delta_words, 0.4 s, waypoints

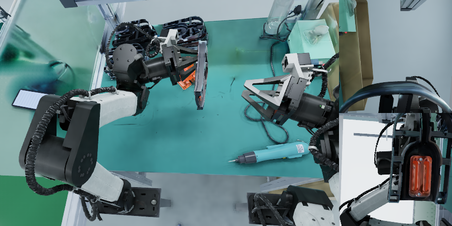R 109 422 222, -88 4 46, 7 100 5, 44. L 14 468 349, 98 -5 18, -5 -100 -1, 23. Camera 702, -13 91 39, 99 14 0

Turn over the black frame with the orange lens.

R left 5 up 2 near 5 ccw 2 close 1 L right 2 up 8 near 4 tipaway 2 cw 1 tipright 1 close 23
